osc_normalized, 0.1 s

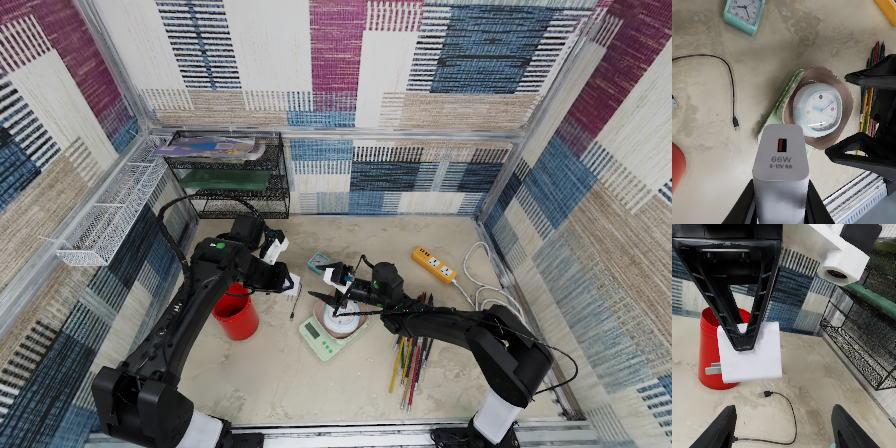R 333 79 208, 31 95 -6, 90 -27 33, 65. L 313 159 224, 22 -46 -86, -30 -87 39, 28. Camera -70 57 872, 67 -4 -74, -3 -100 2

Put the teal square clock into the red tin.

[0.139, 0.023, -0.075, -0.064, 0.074, -0.050, -0.56, 0.008, 0.147, -0.004, 0.097, 0.016, 0.082, 0.54]
